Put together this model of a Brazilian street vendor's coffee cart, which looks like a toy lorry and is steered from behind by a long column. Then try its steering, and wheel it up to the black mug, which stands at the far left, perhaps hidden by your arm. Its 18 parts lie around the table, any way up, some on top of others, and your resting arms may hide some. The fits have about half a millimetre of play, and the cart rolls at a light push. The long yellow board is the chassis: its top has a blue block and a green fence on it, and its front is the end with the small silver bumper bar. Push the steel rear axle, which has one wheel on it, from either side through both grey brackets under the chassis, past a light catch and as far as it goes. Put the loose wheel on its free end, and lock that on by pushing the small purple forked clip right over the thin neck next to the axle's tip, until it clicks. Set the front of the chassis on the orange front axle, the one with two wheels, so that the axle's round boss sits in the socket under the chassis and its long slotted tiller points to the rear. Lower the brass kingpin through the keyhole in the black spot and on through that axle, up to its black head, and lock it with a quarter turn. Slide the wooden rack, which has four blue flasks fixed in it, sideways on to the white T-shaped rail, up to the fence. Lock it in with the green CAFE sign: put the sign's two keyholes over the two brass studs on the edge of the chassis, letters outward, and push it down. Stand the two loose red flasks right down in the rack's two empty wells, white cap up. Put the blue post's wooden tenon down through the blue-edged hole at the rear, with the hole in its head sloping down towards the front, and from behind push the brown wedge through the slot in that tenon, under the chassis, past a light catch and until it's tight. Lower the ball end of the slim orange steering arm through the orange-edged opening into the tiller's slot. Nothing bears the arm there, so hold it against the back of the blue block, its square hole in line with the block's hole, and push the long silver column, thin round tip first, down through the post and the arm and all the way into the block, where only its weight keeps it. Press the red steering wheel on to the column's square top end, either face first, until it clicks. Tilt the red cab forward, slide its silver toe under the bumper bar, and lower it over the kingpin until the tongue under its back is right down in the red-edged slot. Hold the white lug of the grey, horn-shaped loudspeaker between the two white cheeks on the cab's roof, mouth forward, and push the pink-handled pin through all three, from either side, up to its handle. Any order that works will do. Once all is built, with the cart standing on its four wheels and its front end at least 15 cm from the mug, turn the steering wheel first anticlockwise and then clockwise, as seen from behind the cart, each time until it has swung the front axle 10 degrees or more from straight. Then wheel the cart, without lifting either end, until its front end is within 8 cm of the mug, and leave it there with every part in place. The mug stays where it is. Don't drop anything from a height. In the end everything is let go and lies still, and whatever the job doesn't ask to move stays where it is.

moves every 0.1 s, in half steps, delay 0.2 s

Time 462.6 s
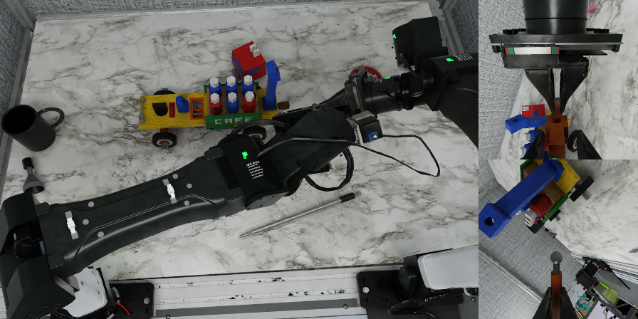C568 R530648334415553508533564430008 L530637325542557571534563430030

L497508501
L498508499
L498506499
hold
hold
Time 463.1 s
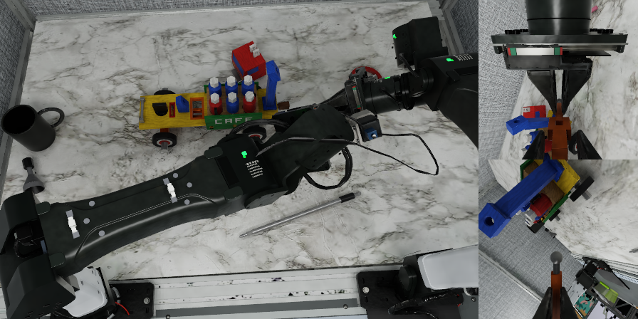C568 R530648334415553508533564430008 L529637325542556572534564431030

L498502499500500500471
L500500500500500500471
L501500498500500500489
L499500497500500500490
L499500497500500500490
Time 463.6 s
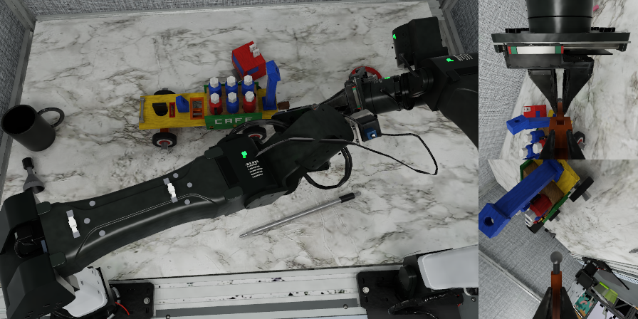C568 R530648334415553508533564431008 L529637325541556572534564431011

L501500498500500500490
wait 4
R500500500500500500517
R500500500500500500517
R498500499500500500514
hold
hold
hold
R519492498
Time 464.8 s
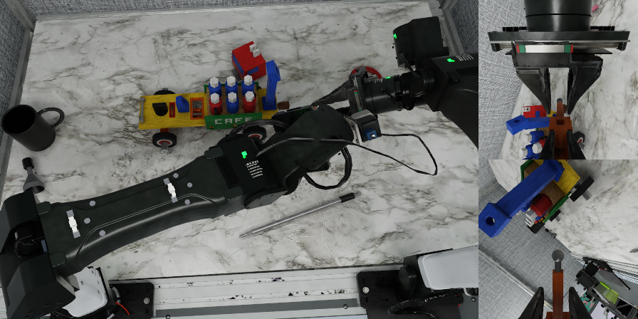C568 R530647334415553508533564430024 L529638325541556572534564431011

R538480496
R553468493
R557454493
R535464488501494503500
R514480485496492503500
R500494487494492504500
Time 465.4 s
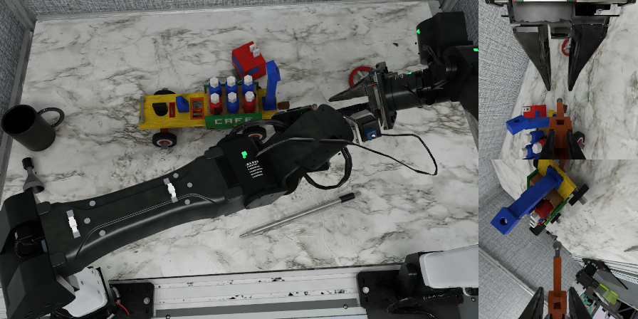C568 R540643335417554512532565431024 L529638325541556572534564431011

R496494494496494504500
R496494500496496503500
R496494503
R498496504
hold
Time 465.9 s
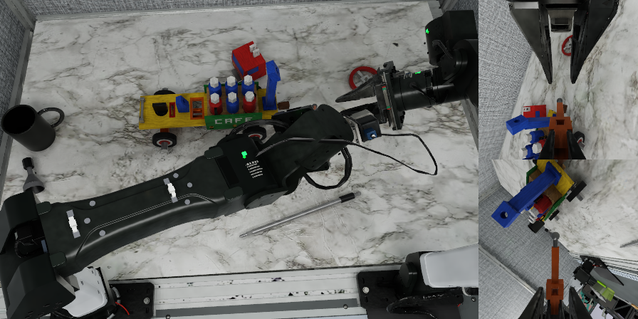C568 R540642333416554509534564431024 L529638325541556572534564431011

hold
hold
hold
hold
hold
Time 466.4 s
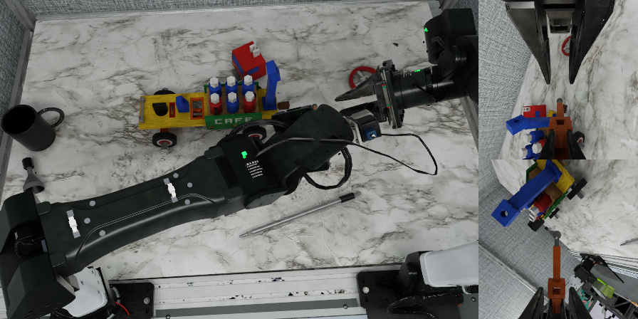C568 R540642333416553508534564431024 L529638325541556572534564431012

hold
R506516492495504493508 L489474499
R514532485489508486508 L479446496501500498490
R521548477482510478505 L465422498499502497490
R527562469478512473500 L452400503500504496490
R530562466479514470500 L439394505500506496490
R533562461478514469500 L427406513496508503490
R536560460478516467500 L420426512491512509490
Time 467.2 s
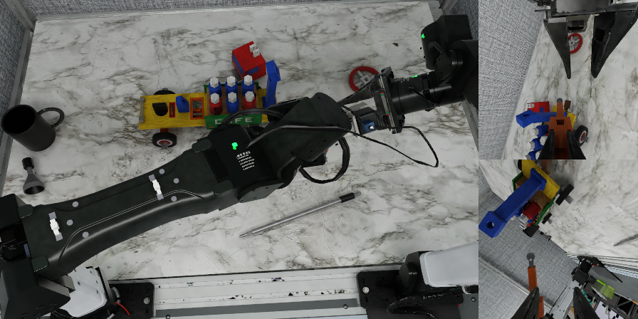C568 R542648331420560506536555424032 L524629326541557571534563430012

R536560460478516467500 L418444513488514514490
R537562456478516464500 L412464510482518518490
R539562457478514464500 L410476506479522521490
R540562455479514465500 L409482504477526520490
R542566452478514464500 L409494499473528518490
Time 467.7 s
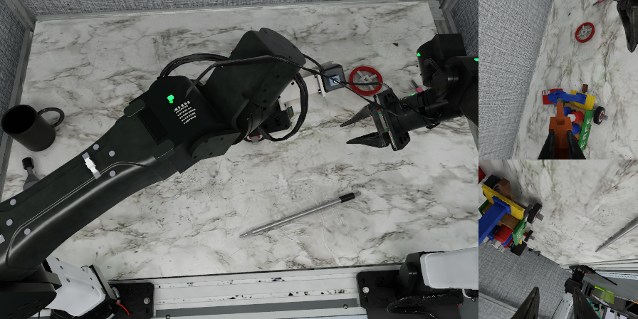C568 R547658325431572503537539416032 L508618333538565566528559425012

R542568447478514462500 L411506494469530513490
R541564453480514463500 L423514489467530513490
R542566452481514462500 L429524489463532506490
R546570452482516460500 L436532490461532503490
R543566454483514462500 L445536488462530499490
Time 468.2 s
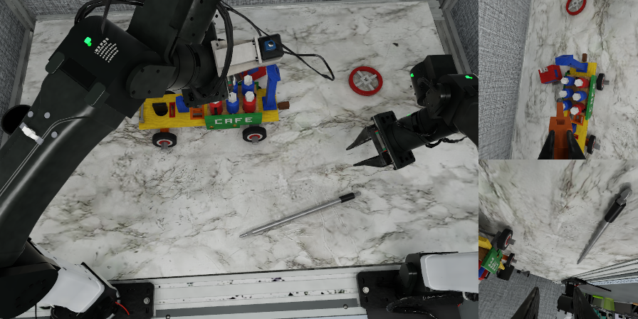C568 R552668317443582497536521409032 L489617338538577551518548414012

R537572456485512463500 L449536490463530493490
R532580458486510466500 L455532491463530484490
R529582459486510466500 L458526495467526481490
R525558472491508473500 L462534504470524476490
R521534488496506480500 L467538508470522471490
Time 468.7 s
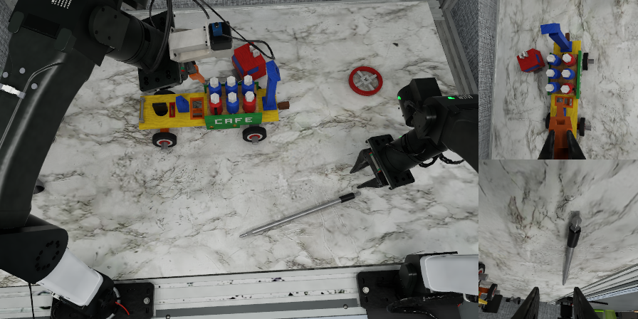C568 R556681309457589489534505406032 L474624343543585530512528405012

R519522494498506486500 L471538513473520469490
R519518489497504487500 L477546520475516470490
R516518486495504488500 L488548521481514471490
R517518484495504488500 L494546521483514471490
R513514487496502491500 L500534513487512476490
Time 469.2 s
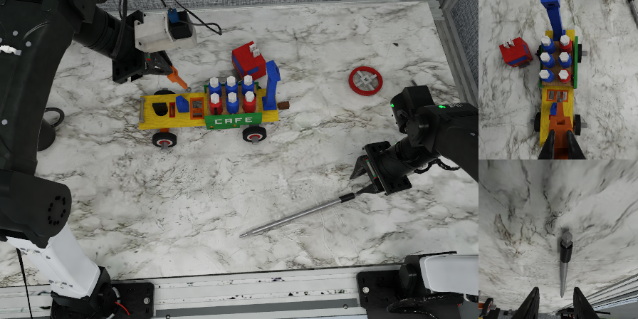C568 R557684309460591490532504405032 L465635349554583514511510401012

R511508492496502494500 L506536510489510481490
R505502498 L511530505493508483490
L512528504494508486490
L507532504493506487490
L506530505493504487490
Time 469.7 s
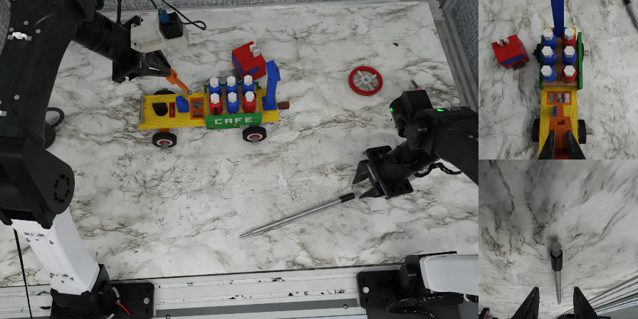C568 R559685307464593489531500405032 L463642353559580509508505400012

L505526503493504487490
L506520501493504487490
L506520501493504487490
L505520498492504489490
L506520496492504489490
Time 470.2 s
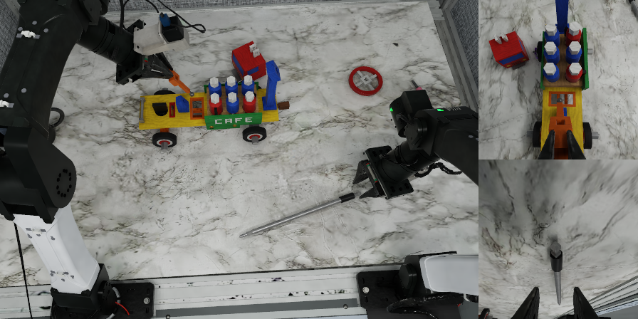C568 R559685307464593489531500405032 L463646355560579508508504400012

L505516494492504489490
L506510492492504489490
L507506490494504490490
L507506490494504490490
L507504490494504490490
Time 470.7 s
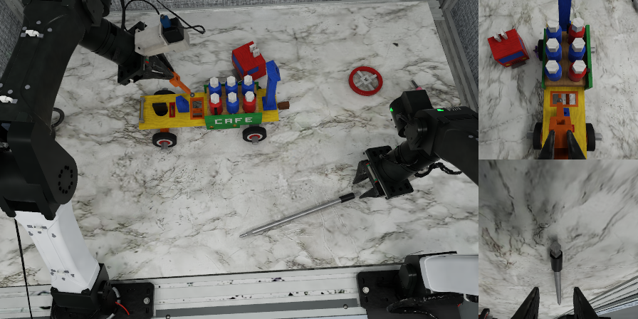C568 R559685307464593489531500405032 L463649356561579508508503400012

L506504487494504490490
L505504489493504492490
L504504488494502495490
L504502493
L502498496
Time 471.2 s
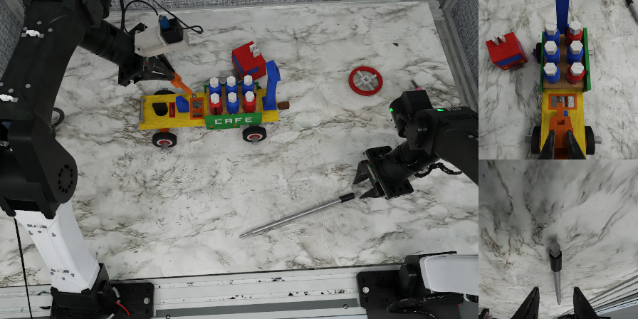C568 R559685307464593488531500405032 L464649356563577506507502400012

hold
hold
hold
hold
hold
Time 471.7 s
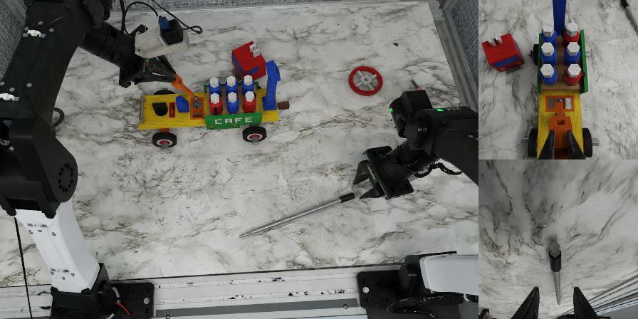C568 R559685307464593488531500405032 L464649355564576504507500400012

R494516499503498499500
R490530497502496501500
R490532497
R488532501504496502500
R488528505506498501500
R487528504508498502500
R488526505506500501500
R490518506
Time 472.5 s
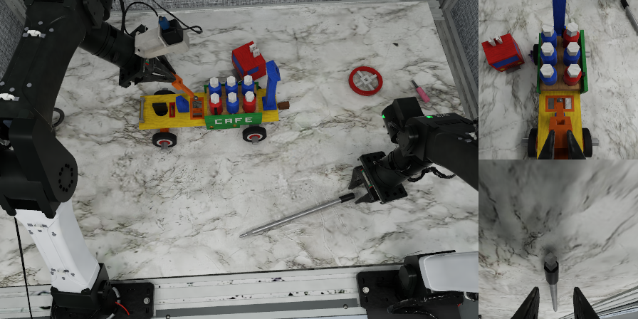C568 R557691306464592487534500406032 L464649355564576505507500400012

R492516507
R491518504
R490522502
R491522500
R492516503
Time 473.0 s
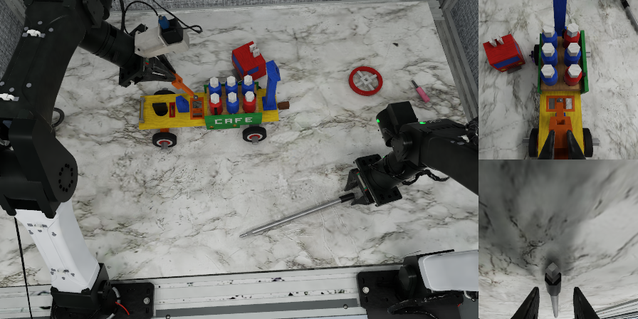C568 R556694306464593488534500406032 L464649356564576505507501400012

R496508504
R496506504
R496504503
R496504503
R497504501
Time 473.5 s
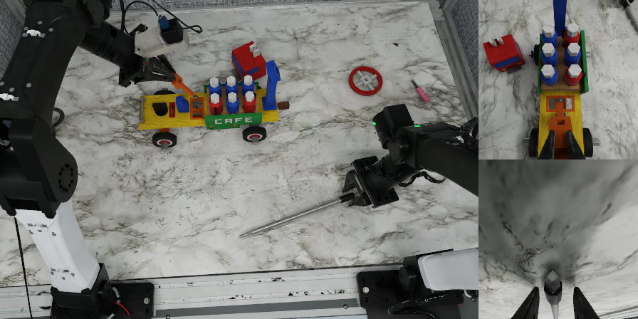C568 R555695306464593488533501406032 L464649356564576505507501400012

hold
hold
hold
hold
R498500499500500500468
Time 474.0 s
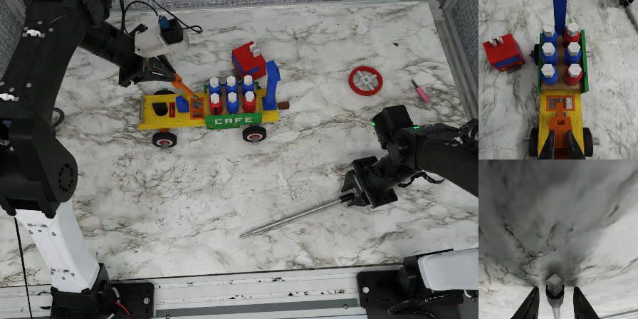C568 R555696306464593489533502406032 L464649356564577505507501400012

R499500497500500500468
R499500497500500500486
R501500498500500500487
R501500498500500500487
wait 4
R501474498 L498514499
R499450497 L498526499
R500422509503500499490 L497542496
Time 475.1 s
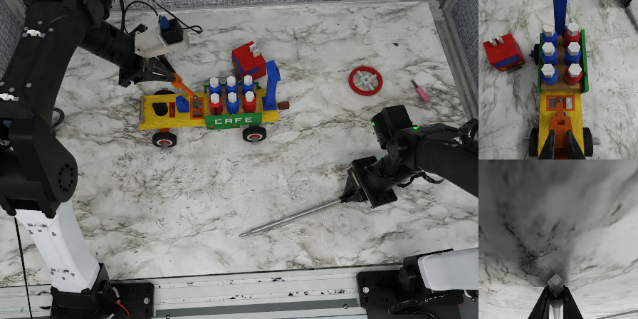C568 R555696306464593489533502406014 L464649356564577505507501400012

R501402525509500500490 L497550496
R501422525506500501490 L498534499
R504430529509502500490 L496512503
R507432535510502498490 L498496504505500498490
R510422552516502499490 L497492501
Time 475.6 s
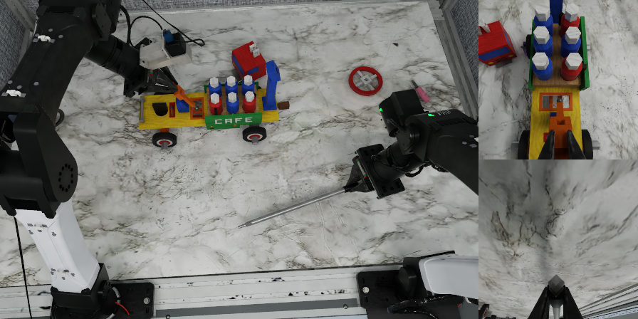C568 R554684309464593492533505406014 L464657355564577502507497400012

R512412566525502499490 L496494498
R514414565526502497490 L496492498
R517416560526500497490 L499494497
R521414562527500495490 L499494497
R522412564529500496490 L502494496
